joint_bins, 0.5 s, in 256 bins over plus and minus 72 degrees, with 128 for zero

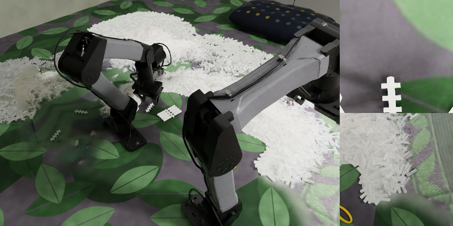R joints -13 75 99 -84 -6 -12, 272 -269 316, 50 1 -86, 1 -100 0, 92. L joints 16 59 31 -53 0 -10, 157 284 41, 14 6 -99, 45 -89 1, 53. Camera -292 -412 733, 46 58 -68, 78 -62 0

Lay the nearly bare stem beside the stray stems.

128 128 128 128 128 128 255 128 130 124 135 128 128 145
